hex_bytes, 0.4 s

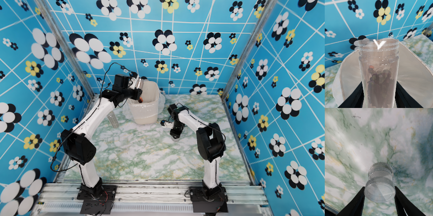R 100 838 440, 1 100 -1, 42 1 91, 55. L -154 603 614, 32 58 75, 92 0 -39, 54. Camera 899, 0 78 62, 100 0 0

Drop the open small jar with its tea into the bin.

8098038088008008007D38087FD806800800800715
